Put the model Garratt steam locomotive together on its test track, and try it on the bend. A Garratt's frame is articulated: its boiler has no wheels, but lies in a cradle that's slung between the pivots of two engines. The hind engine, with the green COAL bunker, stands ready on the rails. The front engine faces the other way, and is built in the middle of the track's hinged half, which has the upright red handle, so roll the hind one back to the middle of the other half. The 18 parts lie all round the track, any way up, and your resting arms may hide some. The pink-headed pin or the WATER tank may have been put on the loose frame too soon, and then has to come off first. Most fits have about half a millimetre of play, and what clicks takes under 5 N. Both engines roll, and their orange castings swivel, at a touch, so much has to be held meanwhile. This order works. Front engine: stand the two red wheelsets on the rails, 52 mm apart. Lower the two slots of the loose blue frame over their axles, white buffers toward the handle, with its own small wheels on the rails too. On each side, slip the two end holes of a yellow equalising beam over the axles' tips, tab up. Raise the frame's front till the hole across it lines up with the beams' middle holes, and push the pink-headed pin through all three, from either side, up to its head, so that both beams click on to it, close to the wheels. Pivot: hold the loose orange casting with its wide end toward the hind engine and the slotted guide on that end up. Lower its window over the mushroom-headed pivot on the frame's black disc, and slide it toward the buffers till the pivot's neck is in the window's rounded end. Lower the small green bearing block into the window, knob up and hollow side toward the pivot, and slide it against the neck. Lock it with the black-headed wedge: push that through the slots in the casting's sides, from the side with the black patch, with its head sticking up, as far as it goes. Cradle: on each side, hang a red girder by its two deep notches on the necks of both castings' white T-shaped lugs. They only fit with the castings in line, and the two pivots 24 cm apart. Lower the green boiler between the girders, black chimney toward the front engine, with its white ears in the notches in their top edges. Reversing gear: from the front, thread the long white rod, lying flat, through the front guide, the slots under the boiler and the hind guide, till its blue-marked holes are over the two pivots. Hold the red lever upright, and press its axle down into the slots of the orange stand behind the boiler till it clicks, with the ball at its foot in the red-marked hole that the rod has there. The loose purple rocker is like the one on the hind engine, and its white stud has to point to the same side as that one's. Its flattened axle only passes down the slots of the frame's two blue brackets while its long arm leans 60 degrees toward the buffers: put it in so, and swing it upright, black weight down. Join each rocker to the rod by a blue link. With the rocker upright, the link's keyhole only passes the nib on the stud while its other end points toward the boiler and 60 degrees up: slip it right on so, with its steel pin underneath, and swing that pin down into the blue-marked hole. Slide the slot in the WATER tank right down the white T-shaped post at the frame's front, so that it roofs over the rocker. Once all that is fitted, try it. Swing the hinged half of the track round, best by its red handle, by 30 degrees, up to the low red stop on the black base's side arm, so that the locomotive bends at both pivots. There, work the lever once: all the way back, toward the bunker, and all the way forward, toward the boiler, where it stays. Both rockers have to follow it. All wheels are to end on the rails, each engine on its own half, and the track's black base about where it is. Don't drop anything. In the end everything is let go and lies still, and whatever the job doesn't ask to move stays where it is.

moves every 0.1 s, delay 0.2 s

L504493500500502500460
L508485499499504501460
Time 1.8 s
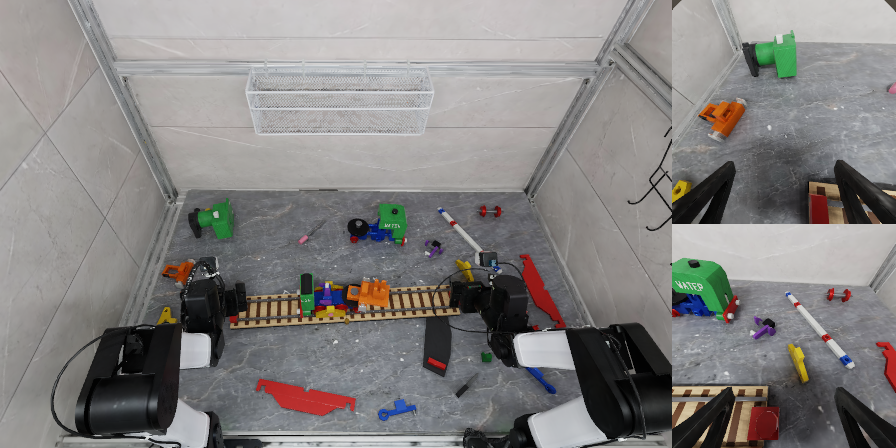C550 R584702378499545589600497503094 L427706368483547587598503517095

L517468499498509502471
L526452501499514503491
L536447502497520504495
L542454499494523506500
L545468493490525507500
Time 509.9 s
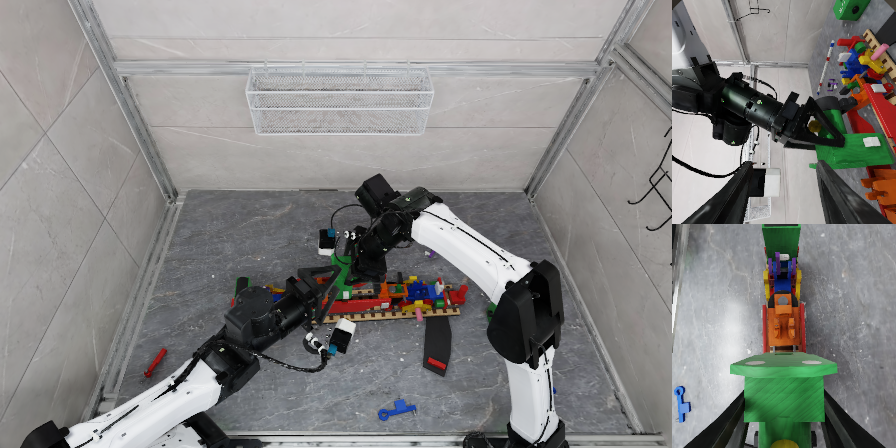C550 R504681364449586501497497600060 L499655345576510564495599489061

R500499500500500501490
R500496501501500502490
R500497500
R500498499
hold
R501504498
R501506498
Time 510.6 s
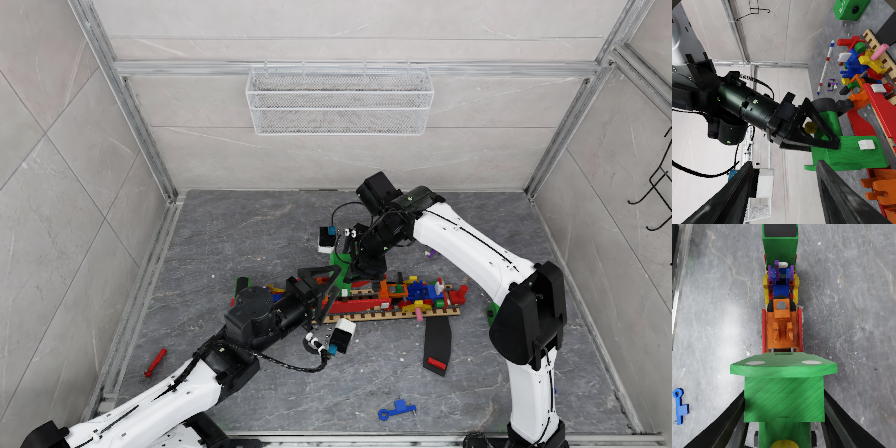C550 R504678364447584503497495600060 L499655345576510564495599489061

R501506498
R501506498
R501505499
R501503500
R500501500
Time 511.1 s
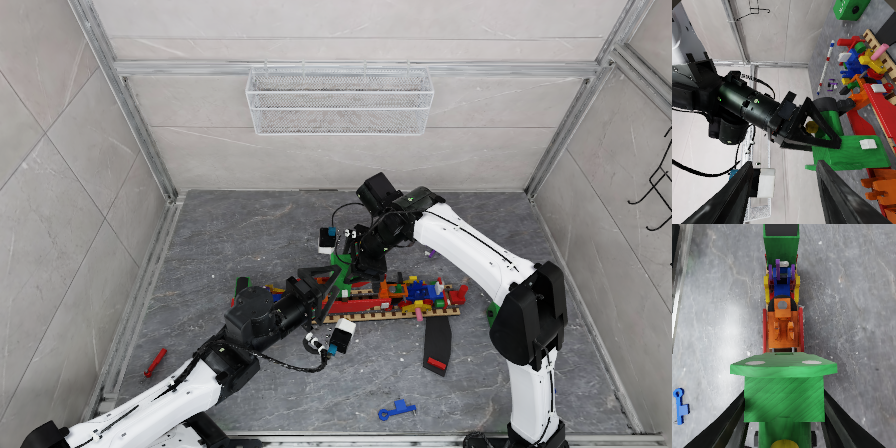C550 R504679363447585502497496600060 L499655345576510564495599489061

hold
R499504501
R498507501
R498508502
R498510502500499499490
R499511502
R499512502
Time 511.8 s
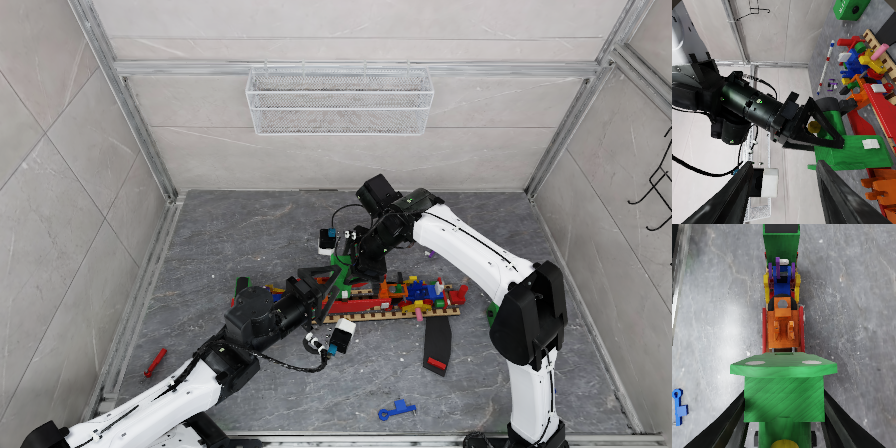C550 R504680364447585502497496600060 L499655345576510564495599489061

R499515501499499498490
R499514502
R499514503
R500516502498499498490
R500518501497499497490
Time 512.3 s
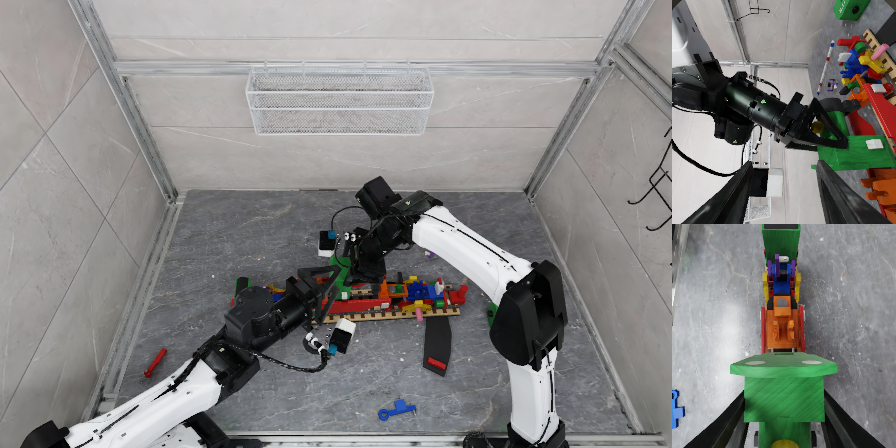C550 R503682364447585502497496600060 L499655345576510564495599489061

R500519500497499497490
R500518500497499497490
R500518501497500497490
R500517501497500497490
R500517501497500497490
